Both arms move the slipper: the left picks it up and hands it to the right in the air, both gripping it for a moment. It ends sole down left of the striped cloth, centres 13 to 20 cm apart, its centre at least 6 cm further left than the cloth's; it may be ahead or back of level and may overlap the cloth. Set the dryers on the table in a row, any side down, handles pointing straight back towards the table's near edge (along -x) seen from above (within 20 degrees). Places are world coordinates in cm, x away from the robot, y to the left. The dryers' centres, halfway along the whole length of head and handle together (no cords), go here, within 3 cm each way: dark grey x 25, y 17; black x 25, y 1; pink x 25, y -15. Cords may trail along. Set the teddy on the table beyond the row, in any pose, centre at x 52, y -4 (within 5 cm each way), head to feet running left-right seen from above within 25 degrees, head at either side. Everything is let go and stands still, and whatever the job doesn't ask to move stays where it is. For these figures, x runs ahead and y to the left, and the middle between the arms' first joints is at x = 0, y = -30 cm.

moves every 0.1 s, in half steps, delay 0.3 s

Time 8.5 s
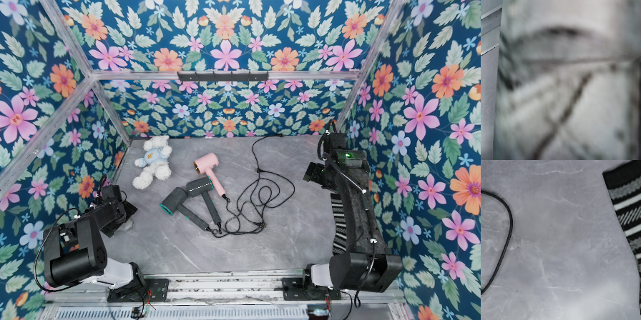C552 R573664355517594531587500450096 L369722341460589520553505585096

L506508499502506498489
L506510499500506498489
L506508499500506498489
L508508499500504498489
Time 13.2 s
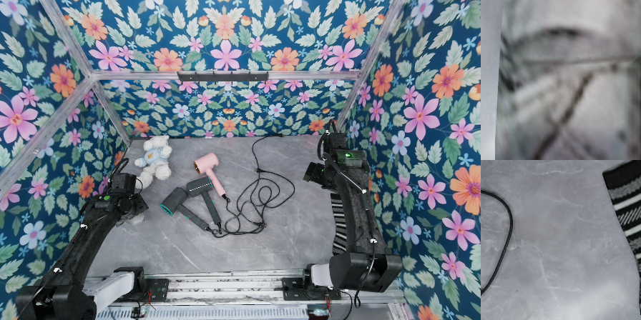C552 R573664355517594531587500450096 L396691338470590533580504560070

R477514510493502505500 L573486493500526498500
R469518511491502505500 L580486485498526498500
R463518511491502507500 L578486481496524500500
R461520510489502507500 L580484483498522500500
R459522512489504509500 L580478485500522500500
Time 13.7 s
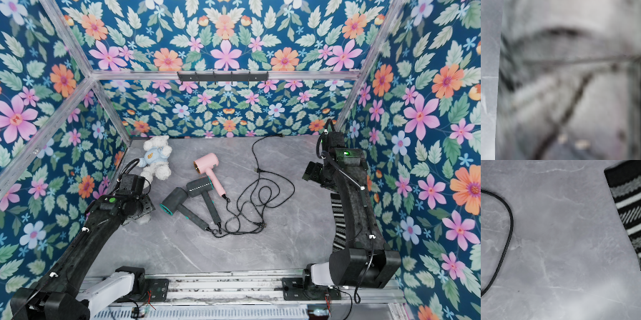C552 R572665357517594529586500449096 L405690338475589538587503550070

R455524512487504509500 L577478489502522500500
R453526512487504511500 L577482489500522502500
R451526510487504511500 L577488491498522502500
R451526510485504511500 L579488491498522502500
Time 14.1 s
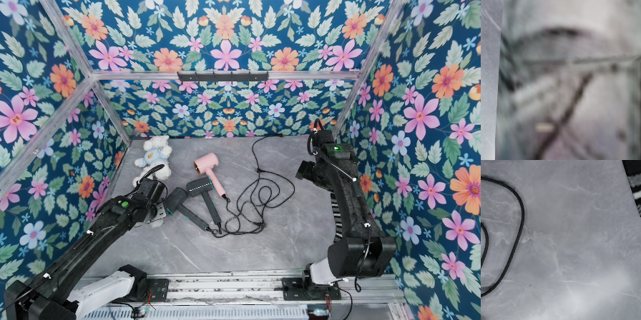C552 R567669359514596524586500449096 L420688335483589541594503534070

R451524510485504511500 L581490493500522502500
R451526510485504513500 L583490494500522502500
R451526508485504513500 L583492496500522502500
R449526505485504513500 L582494499500524500500
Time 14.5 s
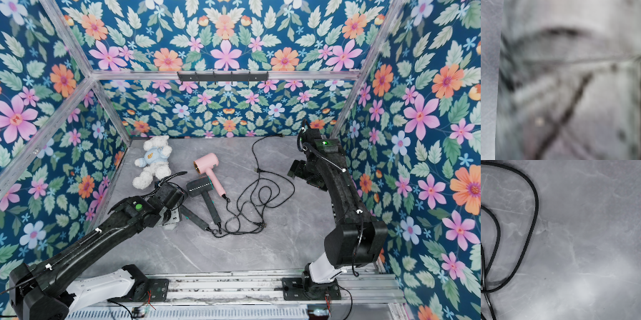C552 R560673362511598517585499448096 L434688333490589543598503517070

R447526505485504513500 L586494502502524500500
R447526505483504512500 L590496502502526498500
R447526505483504510500 L596496503504528498500
R449528503483504510500 L596498505504528496500
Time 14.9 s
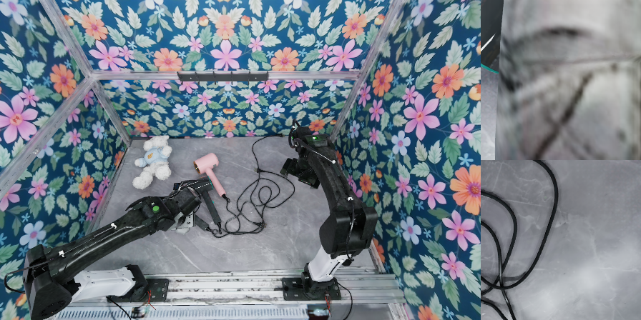C552 R555676365508599512585500447096 L446688331494590543600505504070

R450528501483504510500 L598500505502528498500
R450528499481504512500 L600500505502530498500
R448528499481504512500 L602500503502532498500
R446528495481504512500 L602502501502534496500
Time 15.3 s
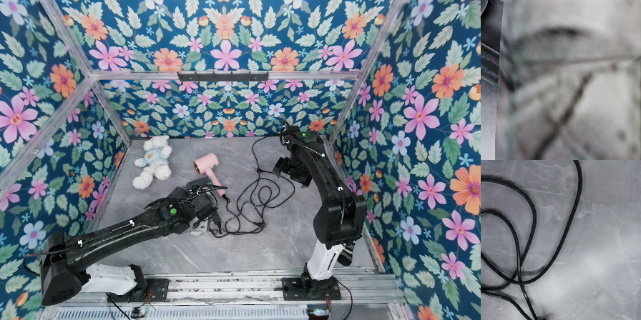C552 R548681368503600506584500445096 L461689330501590544599505488070

R445528489479504512500 L602502499500536496500
R445528483479504510500 L604504500498536498500
R447528481479504510500 L607504498498536498500
R462520480483502509500 L579502497498528498500
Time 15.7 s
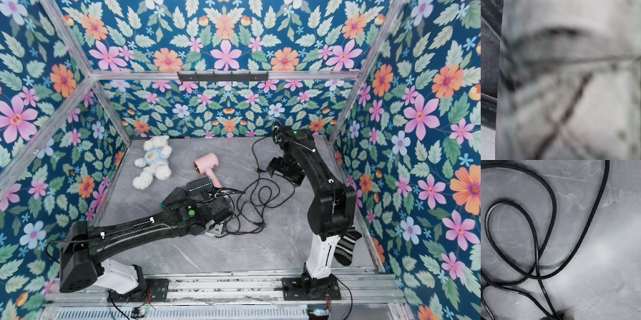C552 R541685370499600499583501444096 L475691329508589544596505473070

R468516479485502509500 L571504494498526496500
R472512479485502507500 L565502496498524498500
R470514479485502507500 L571504496498524498500
R470516479486500505500 L569504496496524498500
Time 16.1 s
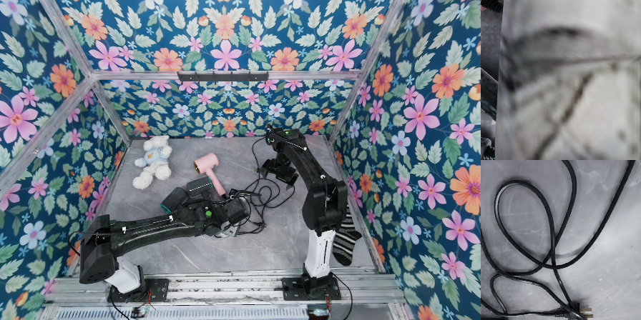C552 R535689370495600494582500443096 L487692329513589543592505461070

R474514480486500505500 L557504495496522498500
R478512480488500503500 L547502496496518498500
R482510480488500503500 L543500496496516498500
R482510480490500503500 L541502496496514498500
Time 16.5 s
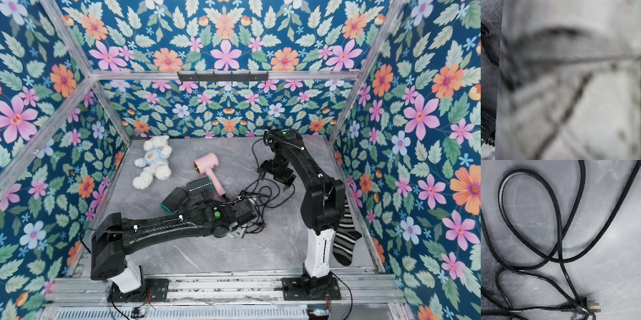C552 R532690370493599491582501442096 L495693329517589542587506452070

R482510480488500503500 L538502497496514498500
R482512480488500503500 L537504495498514498500
R482512478488500503500 L539504495498514498500
R484510478488500503500 L537502495498512496500
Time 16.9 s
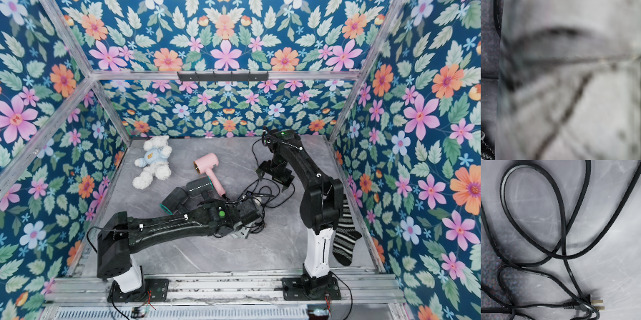C552 R531691369492599490582501442096 L499693328519589540585505447070

R486510481490500503500 L530500499496510496500
R488510481490500501500 L524500500496508496500
R490510481490500501500 L522500500496506498500
R490510481490498501500 L520500500496506498500
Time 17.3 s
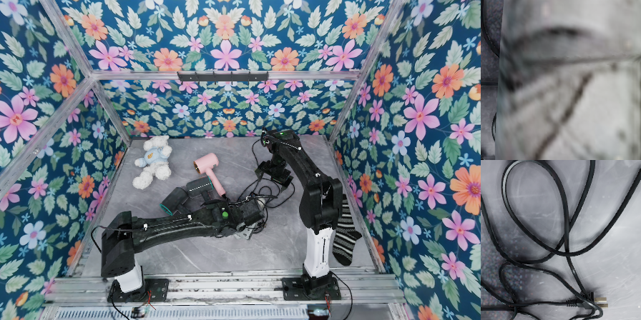C552 R530691369491599489581501442096 L501694328521589540583506445070

R490510481490498501500 L520500500496506498500
R490510481490498501500 L516502499496506498500
R490510481490498501500 L516502499496506498500
R490510481490498501500 L516502499498506498500
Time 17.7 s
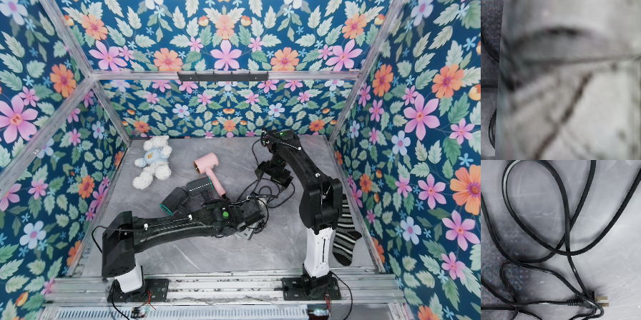C552 R530691369491599489581501441096 L502694328522589540583505444070

R490510481490498501500 L516502499
R491510483490500501500 L516502499
R495508486492500499500 L516502499
R501506490494500499500 L516502499
R501504492 L514502499
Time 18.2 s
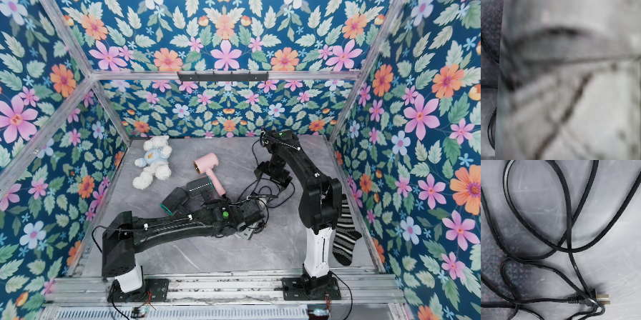C552 R529691368490599487582501442096 L502694328522589540583505444070

R503504492 L514502499
R503504492 L514500499
R503504492 L514502499
R503504492 L514502499
